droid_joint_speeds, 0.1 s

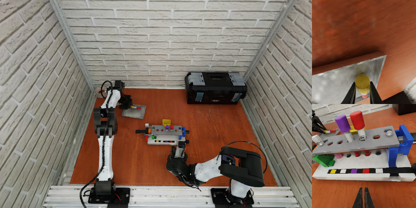R joints 73 102 30 32 55 49, 231 -24 51, 91 17 -38, 9 -97 -22, 3. L joints 1 146 129 -57 20 -79, 554 258 24, 25 -33 -91, 93 -17 32, 20. Camera -118 80 895, 62 0 -78, 0 -100 1

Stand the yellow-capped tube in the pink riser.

[0.01, -0.03, -0.03, -0.01, 0.01, 0.01, 0.97, -0.13, -0.33, -0.37, 0.27, -0.18, 0.08, 1.00]
